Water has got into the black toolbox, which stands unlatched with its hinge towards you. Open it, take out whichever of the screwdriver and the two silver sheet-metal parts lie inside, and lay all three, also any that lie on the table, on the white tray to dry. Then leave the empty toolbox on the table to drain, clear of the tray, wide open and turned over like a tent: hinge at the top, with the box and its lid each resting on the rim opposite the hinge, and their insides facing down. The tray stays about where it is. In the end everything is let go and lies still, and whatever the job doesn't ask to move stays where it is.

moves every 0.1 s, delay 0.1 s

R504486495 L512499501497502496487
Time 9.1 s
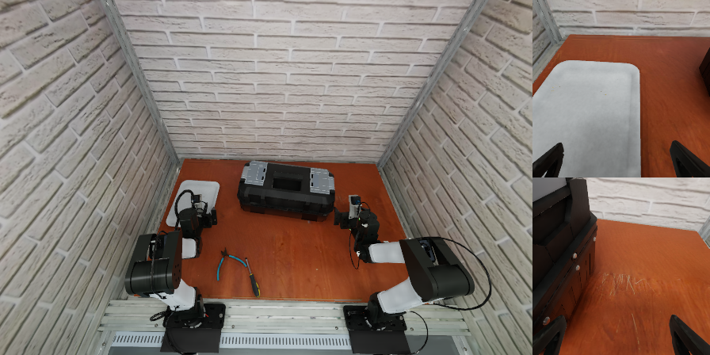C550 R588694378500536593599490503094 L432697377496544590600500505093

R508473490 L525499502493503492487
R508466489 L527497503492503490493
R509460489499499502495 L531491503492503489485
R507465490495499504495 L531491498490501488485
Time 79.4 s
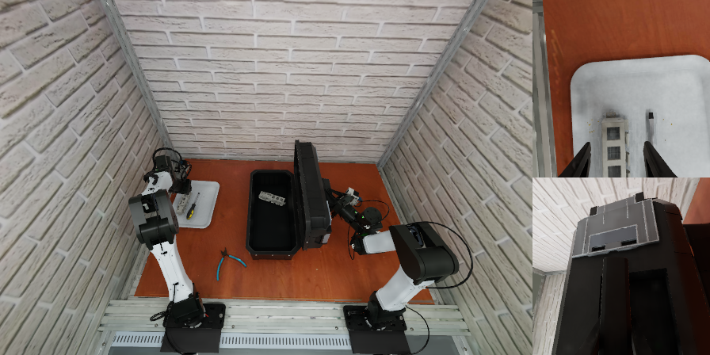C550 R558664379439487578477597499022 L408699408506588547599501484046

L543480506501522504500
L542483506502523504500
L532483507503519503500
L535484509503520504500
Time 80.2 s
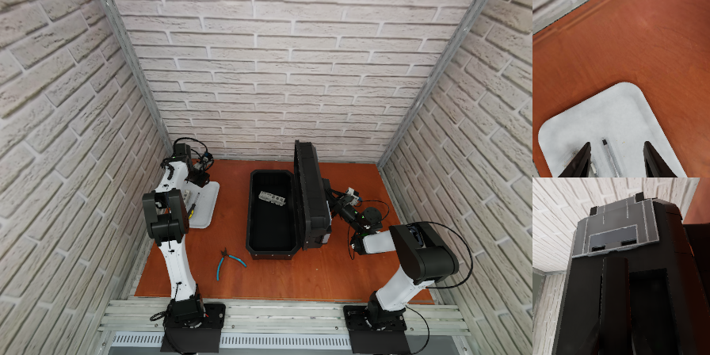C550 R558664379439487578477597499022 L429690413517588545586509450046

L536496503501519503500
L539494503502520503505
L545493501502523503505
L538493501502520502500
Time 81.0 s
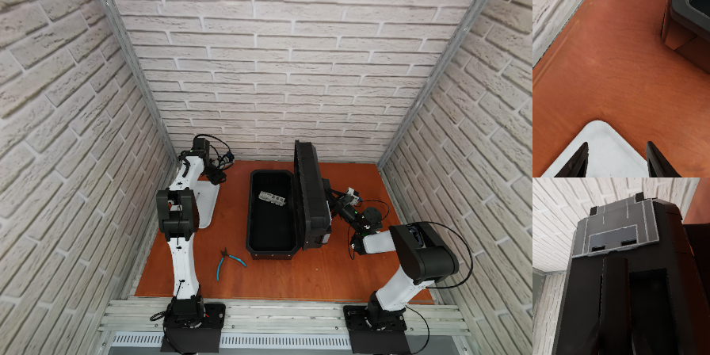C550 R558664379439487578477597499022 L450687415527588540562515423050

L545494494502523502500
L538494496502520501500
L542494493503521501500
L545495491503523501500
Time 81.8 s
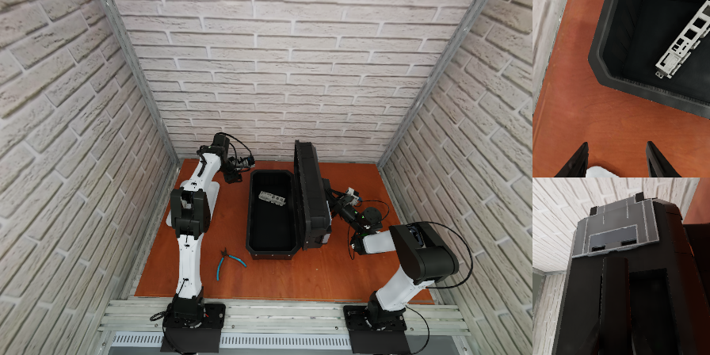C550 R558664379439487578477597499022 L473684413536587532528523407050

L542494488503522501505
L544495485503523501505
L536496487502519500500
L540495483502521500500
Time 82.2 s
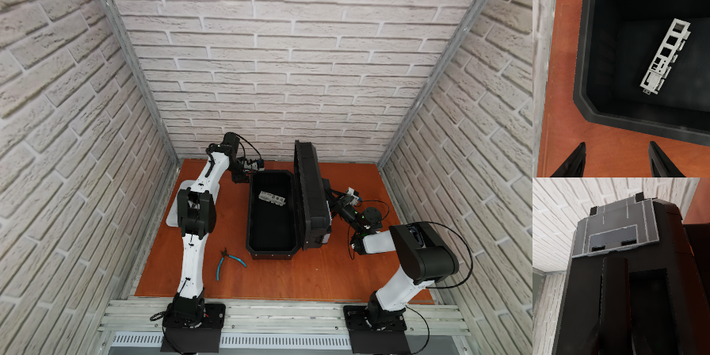C550 R558664379439487578477597499022 L482682411540587529512526404054

L542495481503523500500
L536495484503520500500
L540498480503521500500
L543500478503523500500
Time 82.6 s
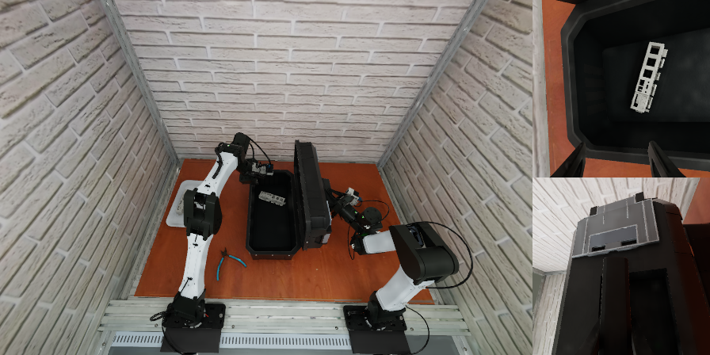C550 R558664379439487578477597499022 L493680407543587524493530405054

L536501481502520500500
L534514483501517500500
L529526485500515500500
L527535485499513500500
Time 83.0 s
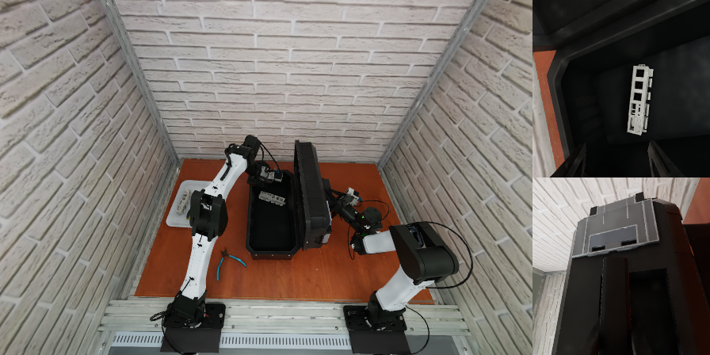C550 R558664379439487578477597499022 L504681402546587518475533409054

L520529489499510500500
L517527493499507499500
L514523496499505498500
L511524496499504499500
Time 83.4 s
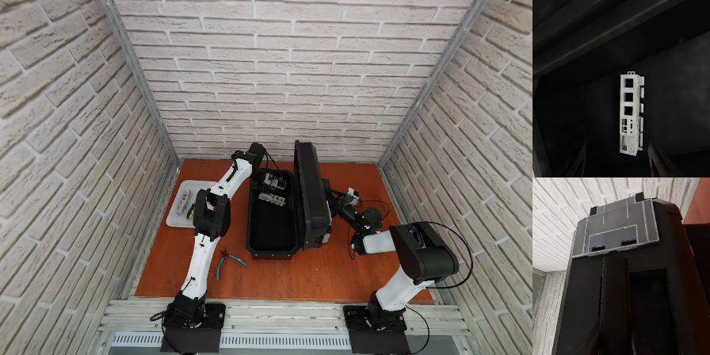C550 R558664379439487578477597499022 L507689400546588514469531410054

L510524495498504499500
L510522494498503499500
L510518494498503499500
L510516493498503499500
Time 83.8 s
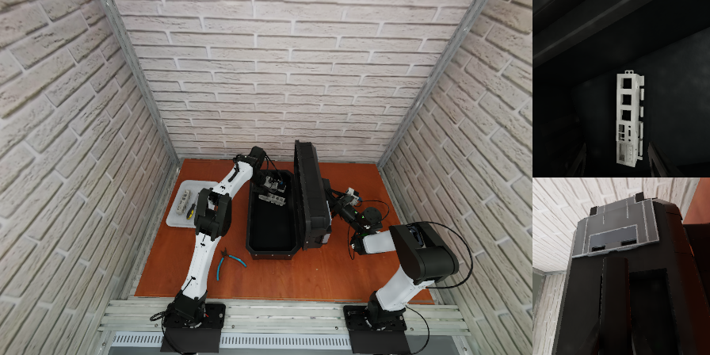C550 R558664379439487578477597499022 L508695401546588514468530410054

L511515493499504499500
L510516492498503499500
L510516492498503499500
L509513493498503499500
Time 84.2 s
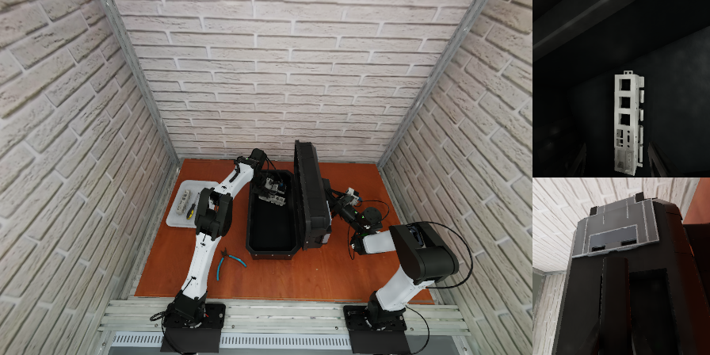C550 R558664379439487578477597499022 L508698401546588514468531410054

L509511493498503499500
L508508492498503499500
L508507492498503499500
L508507491498503499500
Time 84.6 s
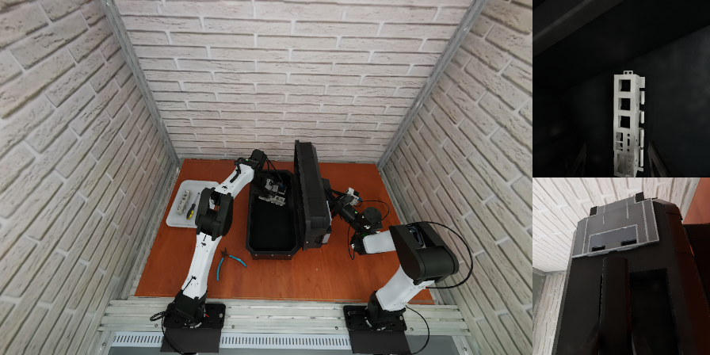C550 R558664379439487578477597499022 L509699401546588514468531410054

L508507491497503499500
L507506492498503499500
L505503495
L502501497
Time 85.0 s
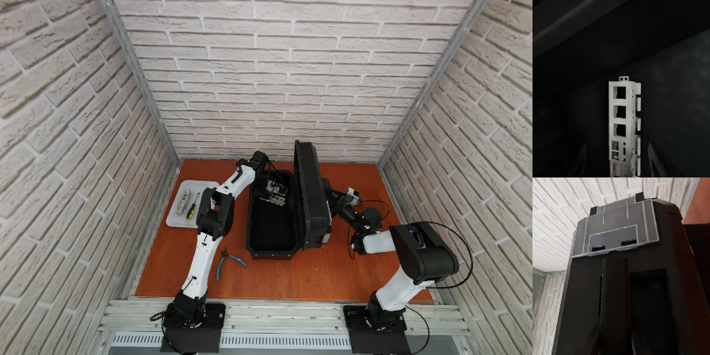C550 R558664379439487578477597499022 L510701399546588511466530411054

hold
hold
hold
L505504501495499498500
L510509501489499496500
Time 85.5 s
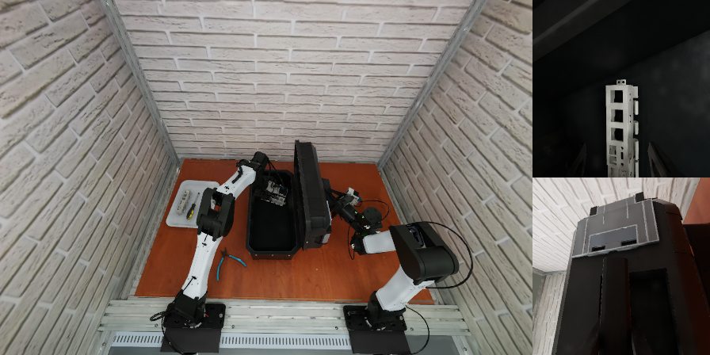C550 R558664379439487578477597499022 L511701399547588510466529411054

L511514501488499495500
L508516497489498496500
L504512493490498497500
L503502497494498498500
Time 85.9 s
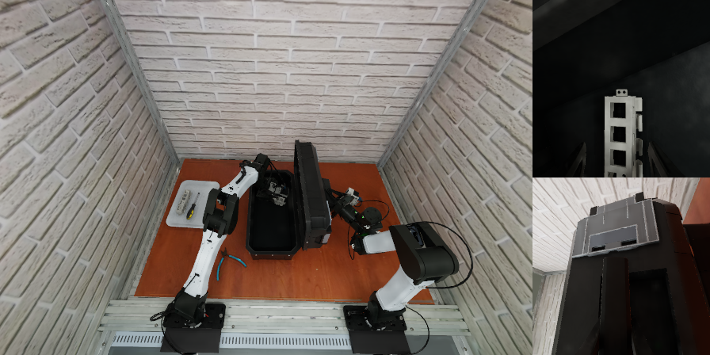C550 R558664379439487578477597499022 L514708399550586502466522409054

L502500501497498498500
L501501501
L500503501
L500507501
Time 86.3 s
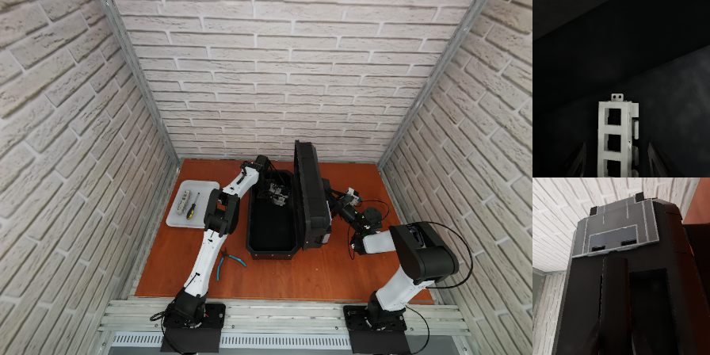C550 R558664379439487578477597499022 L515709399552586500466520408054

L499509501
L499509501
L499507501
L499505500
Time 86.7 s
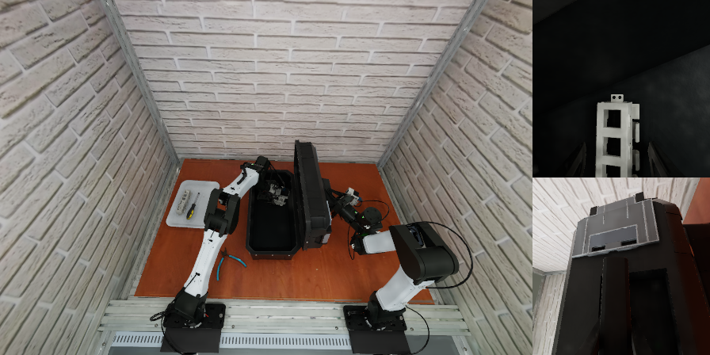C550 R558664379439487578477597499022 L515711399552585500467521408054

L499504500
L499502501
L499502500
L499502500
L500502500
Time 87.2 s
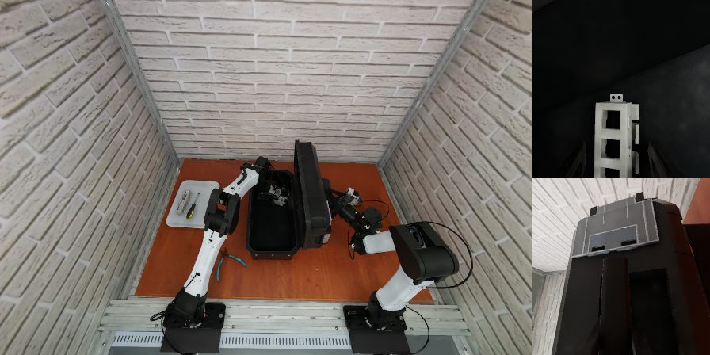C550 R558664379439487578477597499022 L515711399552585500467521408054

L500502500499499500493
L500501500500499500493
hold
hold
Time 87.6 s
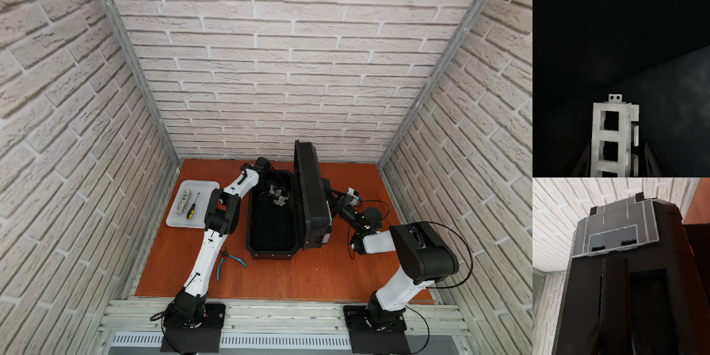C550 R558664379439487578477597499022 L515712399552585500468519407048

L499498500
L499498500
L498498500501500501460
L498498500501500501460
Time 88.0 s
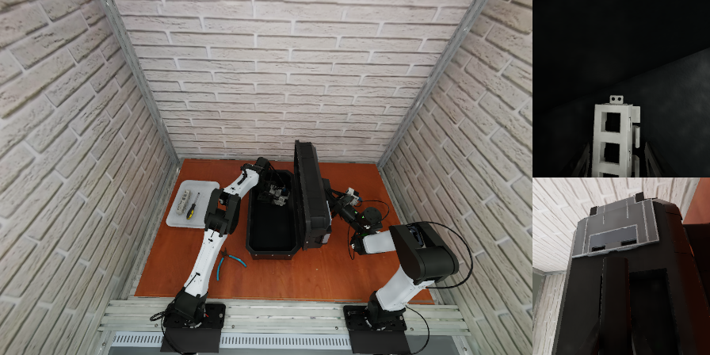C550 R558664379439487578477597499022 L515712399553585500468520407048

L498497501501500501464
L498498501501500501464
L498497501501500501464
L499497500
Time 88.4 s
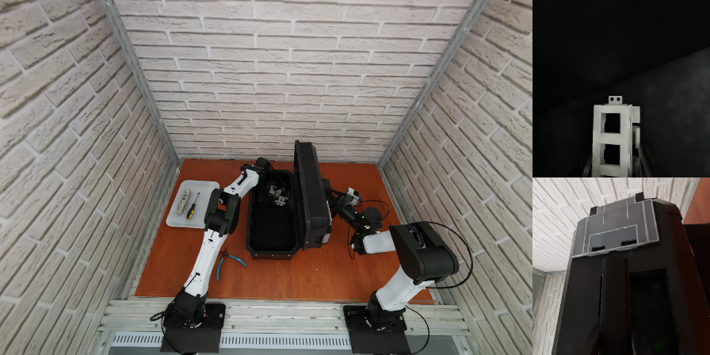C550 R558664379439487578477597499022 L515713399553585500468519407037

L499497500
L499498501
L498498501
L498498501
L499498500
L499498500
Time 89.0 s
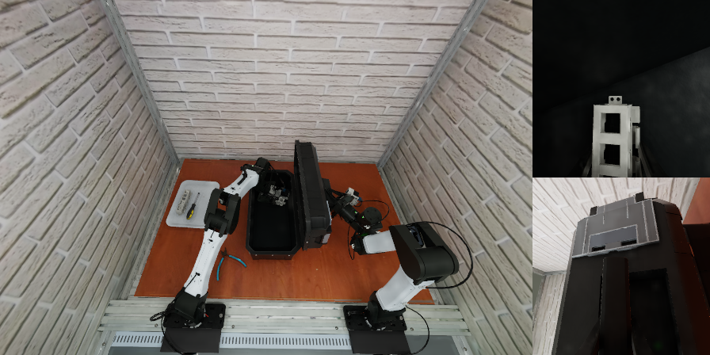C550 R558664379439487578477597499022 L515713399553585500468520407037

L499498500
L500498500
L501498500
L501498500
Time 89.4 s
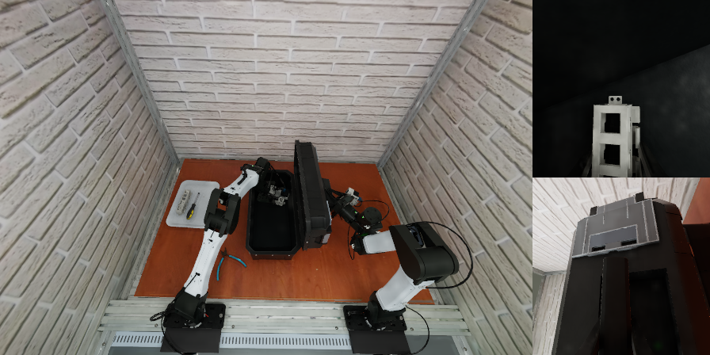C550 R558664379439487578477597499022 L515713399552586500468520407037

L501498500
L501498500
L501478498501501499490
L501458496502501498490
L501434496504501497490
L503415499508500495490
L504429502508500494490
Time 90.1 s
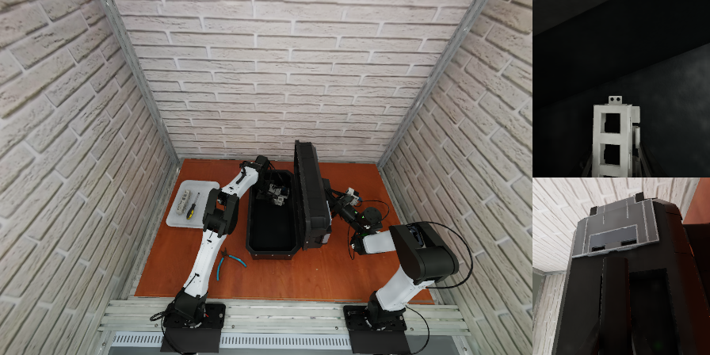C550 R558664379439487578477597499022 L514705397550586499468518407037

L499432498507500494490
L495437495505500495490
L485437504506496495490
L475431516510491493490
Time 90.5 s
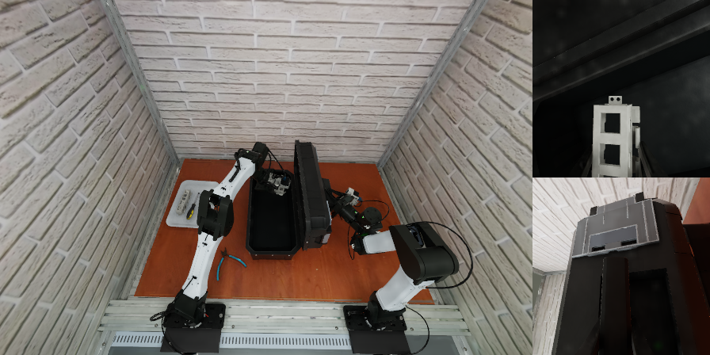C550 R558664379439487578477597499022 L513685396553585505469525408037

L467439525512487493490
L464451530512485493490
L468462532511485494490
L481476526508489495490
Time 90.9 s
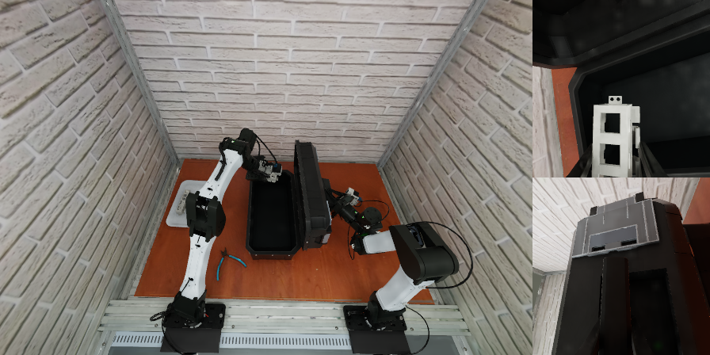C550 R558664379439487578477597499022 L504669400555582517479534408037

L479480525508488495490
L474477526509486494490
L468472528511484493490
L462471530511480493490
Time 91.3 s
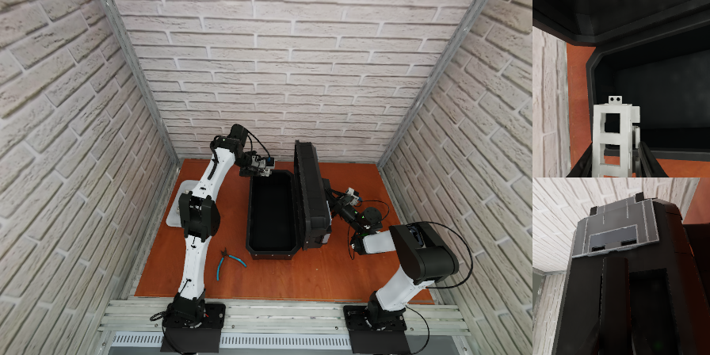C550 R558664379439487578477597499022 L496666405553580526490537408037

L460474530510477494490
L470481525509481495490
L470489524507480495490
L467494524505477495490
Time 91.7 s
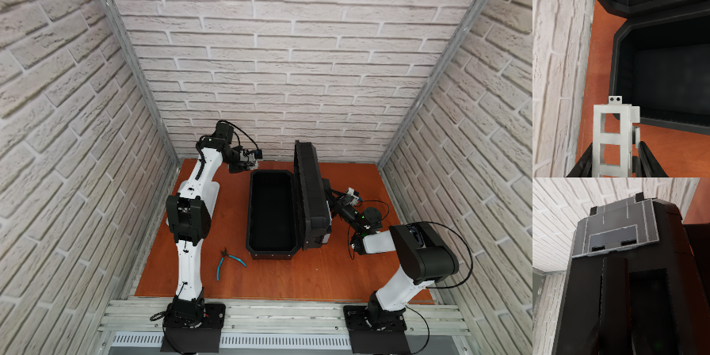C550 R558664379439487578477597499022 L482662410548578541511541409037

L461499523503474495490
L457500523503472495490
L458503521502471495490
L460504520502471495490
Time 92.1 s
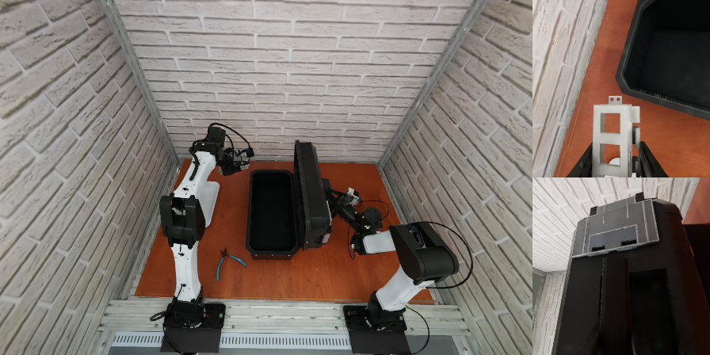C550 R558664379439487578477597499022 L471667412538580547533536413037

L462507518501471495490
L462510516500471495490
L462512512500471495490
L461512508501471495490
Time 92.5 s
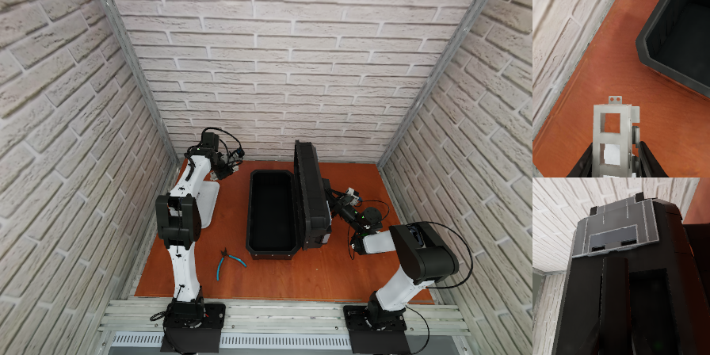C550 R558664379439487578477597499022 L460674413526583549556529422037

L461512504502470496490
L461511502503470496490
L462509502505470497490
L462510501506470497490
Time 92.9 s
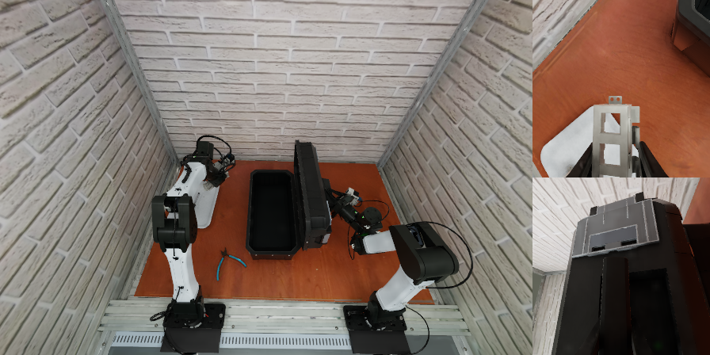C550 R558664379439487578477597499022 L450683410515587548573523436037

L472502506507478498490
L472502505508477498490
L470503503508476498490
L475501503508480498490
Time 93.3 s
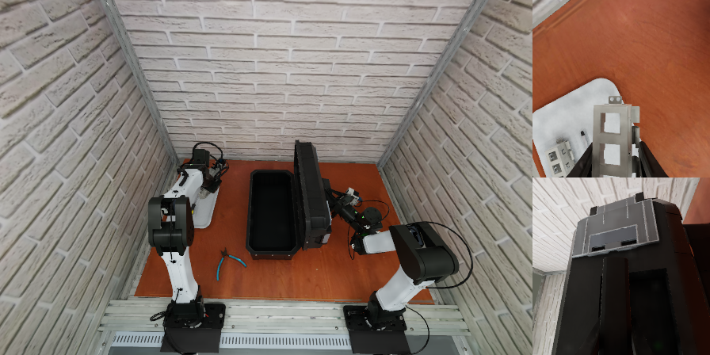C550 R558664379439487578477597499022 L440691404503588547587521456037

L472504501507479498490
L471506500508477499490
L475504500508480499490
L477510502508482499490
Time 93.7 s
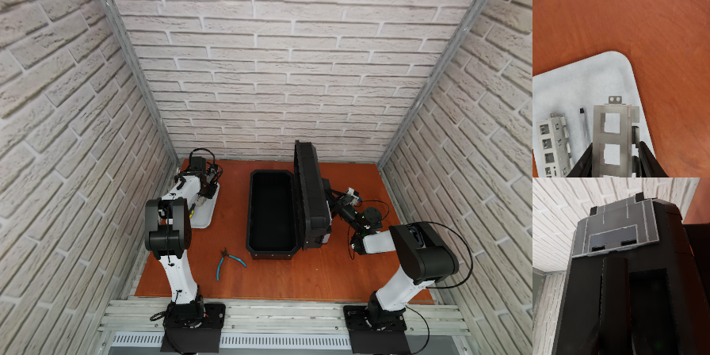C550 R558664379439487578477597499022 L434697399495589545594519473037

L480513506509485500490
L482515507509487500490
L486514510509490500490
L489511516509493500490
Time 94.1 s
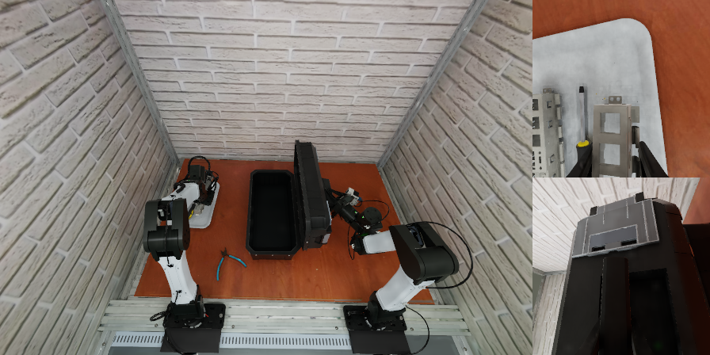C550 R558664379439487578477597499022 L430703395490590543597519484037

L491510518509495500490
L493513516507496500490
L493516513505497500490
L493518511504497500490
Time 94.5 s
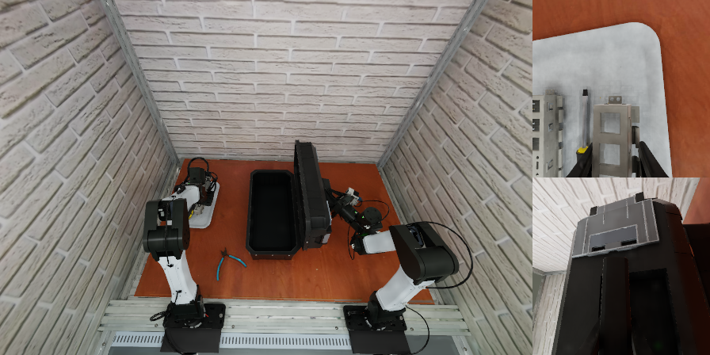C550 R558664379439487578477597499022 L429705396488587547597519488037

L493518511504497500490
L494517511504497500490
L494517511504497500490
L494515510503498500490
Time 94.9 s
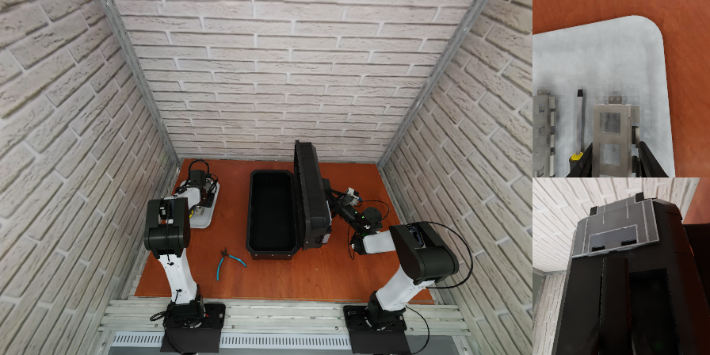C550 R558664379439487578477597499022 L428708396488587547597519489037

L494512510503498500490
L494510510503498501490
L494509509503498500490
L494509509503498500490
